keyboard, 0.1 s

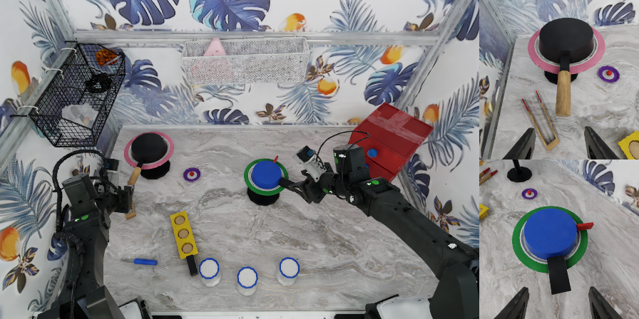R 178 687 472, -58 62 53, 65 -4 76, 62. L -336 703 455, 5 56 83, 99 5 -10, 52. Camera 874, 0 78 62, 100 -1 0

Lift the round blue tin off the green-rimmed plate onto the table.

R> d2 f1 w1 l1 x1
